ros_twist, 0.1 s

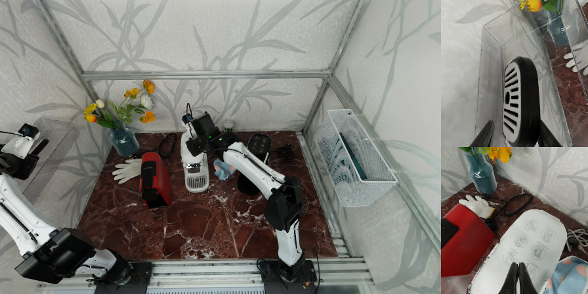R 421 54 283, 58 50 -64, 65 -76 0, 0. L 266 550 403, 72 36 -60, -9 -80 -59, 45. Camera -120 -58 903, 64 0 -77, -1 -100 -1

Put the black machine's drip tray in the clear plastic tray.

right_twist: {linear: {x: 0.000, y: 0.000, z: 0.000}, angular: {x: 0.00, y: 0.00, z: 0.00}}
right_gripper: {position: 0.000}
left_twist: {linear: {x: 0.000, y: 0.000, z: 0.000}, angular: {x: 0.00, y: 0.00, z: 0.00}}
left_gripper: {position: 0.046}
